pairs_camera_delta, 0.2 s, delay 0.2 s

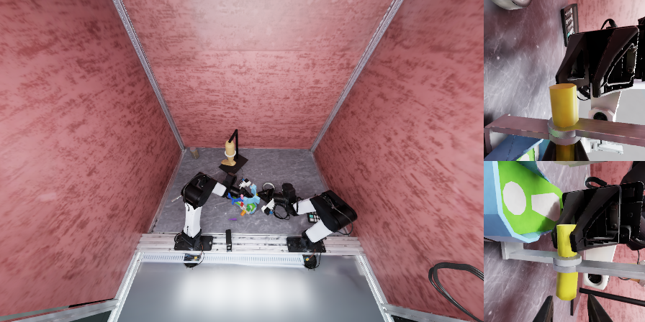R 116 215 857, -89 -5 46, -27 -75 -61, 28. L 61 241 849, 92 39 -7, 16 -52 -84, 14. Camera 873, 1 -64 -77

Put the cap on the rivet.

R: position x=+14 y=+3 z=-10 rotation rx=+0.1 ry=-0.8 rz=-1.1 grip=-1 | L: position x=+0 y=+0 z=+0 rotation rx=+0.0 ry=+0.0 rz=+0.2 grip=-14
